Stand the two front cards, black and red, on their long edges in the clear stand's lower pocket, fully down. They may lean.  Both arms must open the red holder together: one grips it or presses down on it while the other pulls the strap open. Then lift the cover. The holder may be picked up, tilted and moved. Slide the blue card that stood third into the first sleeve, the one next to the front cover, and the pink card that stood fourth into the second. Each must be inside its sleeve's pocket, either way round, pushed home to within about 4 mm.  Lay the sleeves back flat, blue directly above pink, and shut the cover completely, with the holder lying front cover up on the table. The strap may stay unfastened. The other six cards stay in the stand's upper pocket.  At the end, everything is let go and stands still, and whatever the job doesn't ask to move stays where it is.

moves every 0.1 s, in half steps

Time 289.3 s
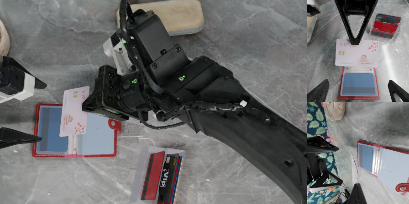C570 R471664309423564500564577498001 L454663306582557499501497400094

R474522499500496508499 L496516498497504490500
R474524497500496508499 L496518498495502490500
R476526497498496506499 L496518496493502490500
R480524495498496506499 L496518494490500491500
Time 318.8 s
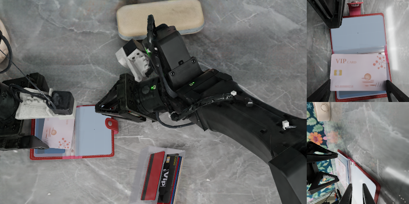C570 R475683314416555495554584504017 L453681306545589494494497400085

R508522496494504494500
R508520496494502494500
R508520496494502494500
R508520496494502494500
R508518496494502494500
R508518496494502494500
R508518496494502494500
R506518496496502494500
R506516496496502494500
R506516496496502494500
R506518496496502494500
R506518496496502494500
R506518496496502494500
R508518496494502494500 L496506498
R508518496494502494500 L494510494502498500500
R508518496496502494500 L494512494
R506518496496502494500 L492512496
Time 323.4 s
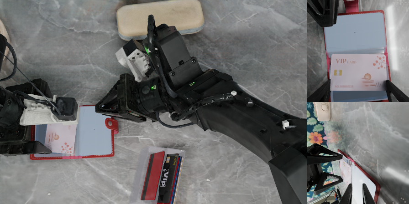C570 R475683314416554495554584504017 L454684304544590495495497400085

R506516498496502494500 L502496502
R506518496496502494500 L502496504
R508518496494502494500 L502496504
R508518496496502494500 L502496504
R506518496496502494500 L504496504
R508518496496502494500 L502496504
R508518496494502494500 L502498504
R508518496494502494500
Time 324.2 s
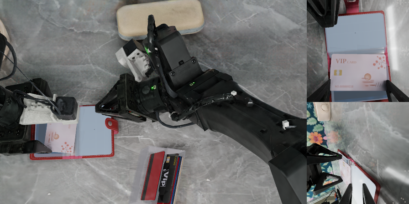C570 R475683314416554495554584504017 L454683304544589495495497400085

R508518496496502494500
R506518496496502494500
R506518496496502494500 L504500500
R508518496494502494500 L506500500
R508518496494502494500 L506500498
R508518496496502494500 L506500498
R506518496496502494500 L506500498
R506518496496502494500 L506502498
R506518496496502494500 L506502498
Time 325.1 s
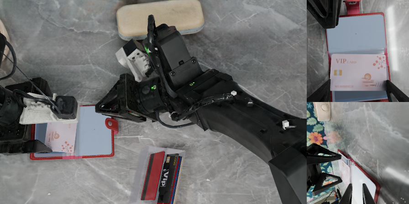C570 R475683314416554495554584504017 L454683304545589496495497400085

R508518496494504494500 L506504498
R508518496494502494500 L504504498
R508518496494502494500 L502502498
R508518496494502494500
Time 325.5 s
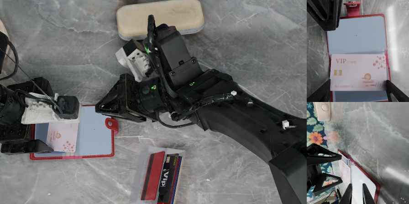C570 R475683314416554495554584504017 L455683304545589496495498400085

R506518496496502494500 L500504496
R506518496496502494500 L500504496
R506518496496502494500 L500504496
R508518496496502494500
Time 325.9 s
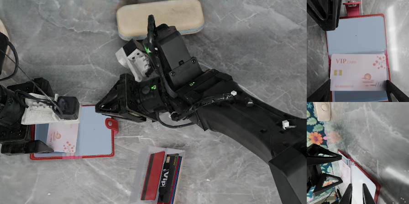C570 R475683314416554495554584504017 L455683304545589496495498400085

R508518496494502494500
R508518496494502494500
R508518496494502494500
R506518496496502494500
R506516498496504494500
R506516498496502494500 L500502500
R508518496496502494500 L498502502
R506518496494502494500
R508518496496504494500
R506518496496502494500
R508518496494502494500
R508518496494504494500
R508518496494504494500
R506518496496502494500
R508518496494502494500
R508518496494504494500
R508518496494504494500
R508518496494502494500
R508518496494504494500
R508518496494502494500
R508518496494504494500
R508518496494504494500
R508518496494502494500
R508518496494502494500 L500504498
R508518496494504494500 L500504498
R506518496496504494500 L498504498
R506518496494502494500 L496504498
R508518496494504492500 L496504498
R508518496494504492500 L498506498
R506518496496504494500 L500506498
R506518496496504494500 L500506498
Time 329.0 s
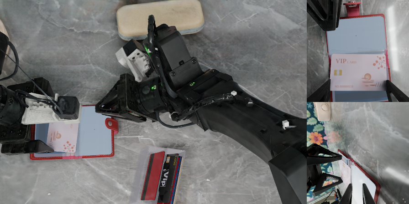C570 R475683314416554495554584504017 L455683304545589496495498400085

R506518496496504494500 L500504498
R508518496494504492500
R508518496494504492500
R508518496494504492500
R506518496494504492500
R506518496496504494500
R506518498496504494500
R506518496494504492500
R508518496494504492500
R508518496494504492500
R506518496496504492500
R506518498496504494500
R506516498496504494500
R508518496494504492500
R508518496494504492500 L498502498
R508518496494504492500 L496502498
R506518496494504492500 L496504498
R506518498496504494500 L498504498
R506516498496504494500 L498504498
R506518496496504494500 L498504498
R508518496494504492500 L498504498
R508518496494504492500 L498504498
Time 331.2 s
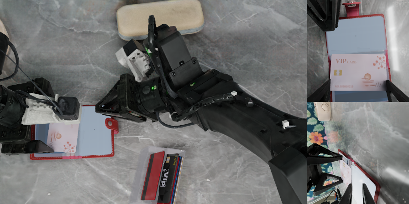C570 R475683314416554495554584504017 L455683304545589496494498400085

R508518496494504492500 L496504498
R506518496494504492500 L496502498
R506516498496504492500 L496502498
R506516498496504494500 L496502498
R506516498496504494500 L496502498
R506516498496504492500 L496502498
R508518496494504492500 L498502498
R508518496494504492500 L498502498
R506518496494504492500
R506518498496504492500 L496502498
R506516498496504494500 L494502498
R506516498496504494500 L492500498
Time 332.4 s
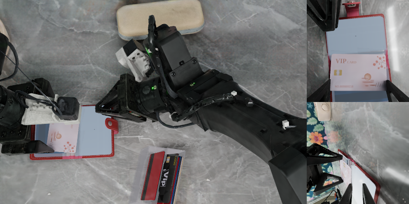C570 R475683314416554495554584504017 L455683304545589496494498400085

R506518496494504492500 L492500498
R508518496494504492500 L492500498
R508518496494504492500 L494500498
R506516498496504492500
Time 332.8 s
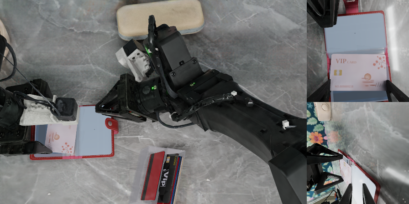C570 R475683314416554495554584504017 L454684304545589495495498400085

R506516498496504494500
R506516498496504494500 L500494502
R506518496496504492500 L500494502
R508518496494504492500 L500494502
R508518496494504492500 L500494502
R508518496494504492500 L500494502
R506518496494504492500 L500494502
R506518498496504492500 L500494502
R506516498496504494500 L500496502
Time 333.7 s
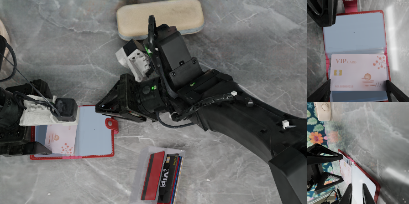C570 R475683314416554495554584504017 L454684304545589495495497400085

R506516498496504494500 L500496502
R506518496496504492500 L502496502
R508518496494504492500 L502496502
R508518496494504492500 L502496504
R508518496494504492500 L504496504
R506518496494504492500 L506496504
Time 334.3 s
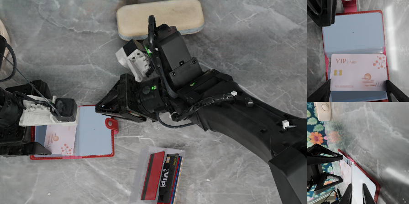C570 R475683314416554495554584504017 L454684303544589494495496400085

R506516498496504494500 L508496506
R506516498496504494500 L508496506
R506516498496504492500 L508498506
R508518496494504492500 L508498508
R508518496494504492500 L508496508
R506518496494504492500 L508498508
R506518498496504492500 L506498508
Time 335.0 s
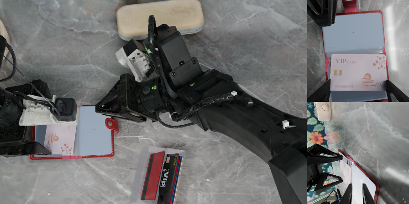C570 R475683314416554495554584504017 L454684303544589494495496400085

R506516498496504494500 L504498506
R506518496496504492500 L502498508
R506518496496504492500 L502498506
R508518496494504492500 L502498504
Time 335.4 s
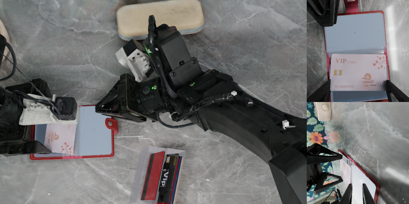C570 R475683314416554495554584504017 L454683304544589495495497400085

R506518496494504492500
R506518496494504492500
R506518498496504492500
R506516498496504494500
R506516498496504494500
R506518496494504492500 L504500498
R508518496494504492500 L508500498
R508518496494504492500 L512500499
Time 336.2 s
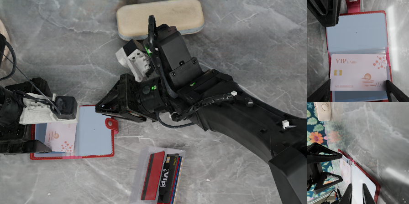C570 R475683314416554495554584504017 L454683305544589496496498400085

R506518496496504492500 L514500497
R506518498496504494500 L514500497
R506516498496504494500 L512500497
R506518496494504492500 L508500496
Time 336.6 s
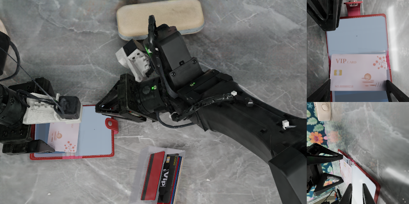C570 R475683314416554495554584504017 L455683305544589496496498400085

R508518496494504492500 L506500498
R508518496494504492500 L506500496
R506518496494504492500 L506500496
R506518496496504492500 L506500498
R506516498496504494500 L504500498
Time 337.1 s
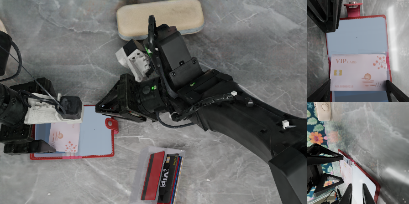C570 R475683314416554495554584504017 L456684305544590496496497400085

R506516498496504494500
R506518496494504492500
R508518496494504492500
R508518496494504492500
R506518496496504492500
R506516498496504492500
R506518498496504492500
R506516498496504494500 L502500498
R506516498496504492500 L504500500
R506518496496504492500 L506500500500498498500
R506518496494504492500 L508500500500496498500
R506518496494504492500 L508500500
R506518496496504492500 L510502499500494498500
R506516498496504494500 L512502499500494498500
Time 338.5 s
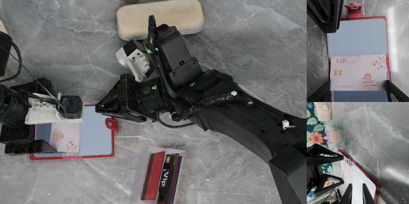C570 R475683314416554495554584504017 L456684304545589496497497400085

R506516498496504494500 L512502499500494498500
R506518496494504492500 L512502499500494496500
R508518496494504492500 L514502499500494496500
R508518496494504492500 L514502499500494496500
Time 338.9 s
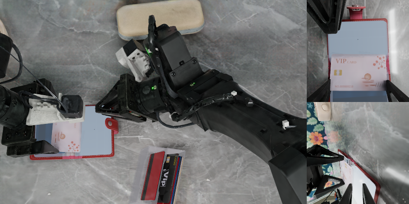C570 R475683314416554495554584504017 L457684304546589497500497400085

R506518496494504492500 L516502499500494498500
R506516498496504492500 L516502499
R506516498496504494500 L518502499
R506516496496504494500 L518502497500496498500
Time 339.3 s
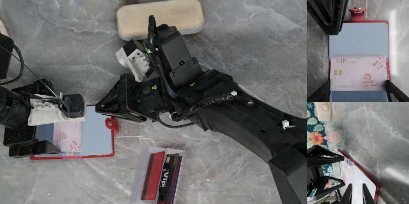C570 R475683314416554495554584504017 L457684304546589499503497400085

R506518496496504492500 L516502495
R506518496494504492500 L516502495
R506518496494504492500 L514502495
R506516496496504494500 L514502495
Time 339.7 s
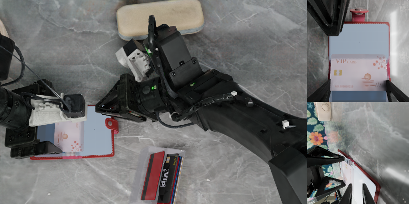C570 R475683314416554495554584504017 L458684304546589499504497400085

R506516496496504494500 L512502495
R506516498496504492500 L512502495
R506518496494504492500 L512502497
R506516496496504492500 L512500497
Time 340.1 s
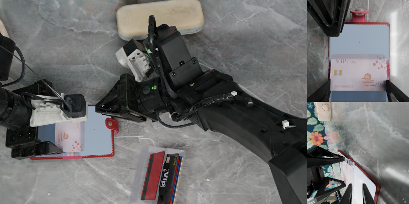C570 R475683314416554495554584504017 L458684304546589500505497400085

R506516498496504492500 L510500497
R506516496496504492500 L510500497
R506516498496504492500 L508500496
R506516496494504492500 L508500496
R506516496494504492500 L508500496
R506516496496504492500 L508502496
R506516496496504492500 L508500496
R506516496496504492500 L506500496
R506516498496504492500 L506500496
R506516498496504492500 L506500496
R506516498496504492500 L506500496
R506516496496504492500 L506500496
R506516496496504492500 L506500496
R506516496496504492500 L504500496
R506516496496504492500 L504500496
R506516498494504492500 L504500496
R506516496494504492500 L504500496
R506516496496504492500 L504500496
R506516496496504492500 L504500496
R506516498496504492500 L504500496
R506516496496504492500 L504500496
R506516498496504492500 L506500496
R506516496496504492500 L510500497
R506516496496504492500 L514500499500502496500
R506516496496504492500 L518500499
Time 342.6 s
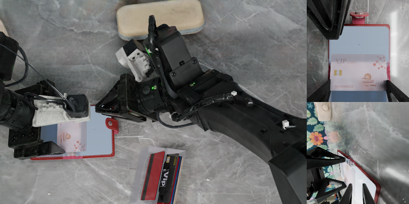C570 R475683314416554495554584504017 L459684304546589500505497400085

R506516498496504492500 L520500499
R506516496496504492500 L524500499
R506516496496504492500 L526500499
R506516496496504492500 L524500501500502494500
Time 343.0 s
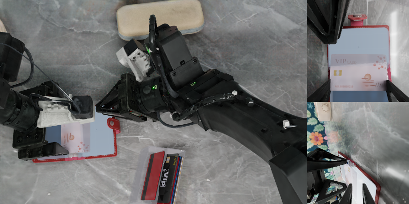C570 R475683314416554495554584504017 L461684304545589500505497400085

R504516496496504492500 L522500501500502492500
R504518496496502492500 L512498507500498494500
R504516496496502492500 L504496506500498494500
R504518496496504492500 L504498506498498494500
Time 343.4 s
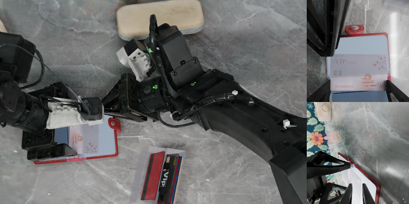C570 R475683314416554495553584504017 L465685303546589500504498400085

R504518496496504492500 L504498504500500494500
R504518496496504492500 L502498504
R504518496496502492500 L502498504
R504518496496502492500 L500496504
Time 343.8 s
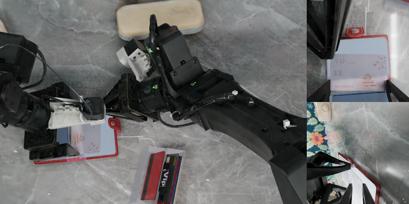C570 R475683314416554495554584504017 L465685303546589500504498400085

R504516496496504492500 L498496504
R504518496496504492500 L498496504
R504518496496502492500 L498496504
R504518496496502492500 L498496504
R504518496496502492500 L498496504
R504516496496504492500 L498496504
R504516496496502492500 L498496506
R504518496496502492500 L500496506
R504518496496502492500 L500496504
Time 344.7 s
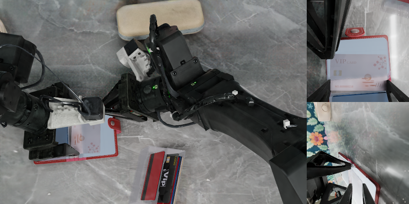C570 R475683314416554495554584504017 L465685303548588500504498400085

R504516496496502492500 L500496504
R504516496496502492500 L500496504
R504516496496502492500 L500496504
R504516496496502492500 L498494504
R504516496496502492500 L498494504
R504516496496502492500 L500494504500498500500
R504516496496502492500 L500494504500496500500
R504516496496502492500 L502494504500494500500
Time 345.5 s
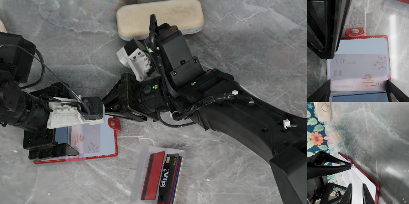C570 R475683314416554495554584504017 L465685303548588499503497400085

R504518496496502492500 L502494504500492500500
R504518496496502492500 L502494504500490500500
R504516496496502492500 L504494504500488500500
R504516496496502492500 L504494502500488500500
R502518496496502492500 L504494502502488502500
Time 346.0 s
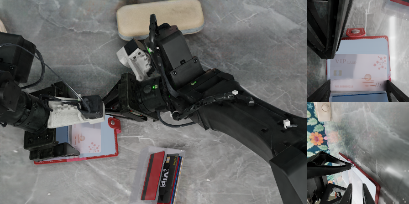C570 R475683314416554495554584503017 L466685303548587499506496400085

R504518496496502494500 L504496500502488502500
R504518496496502494500 L502496498504490502500
R502518496496502494500 L502496498504492502500
R502518496496502494500 L500494498504494504500
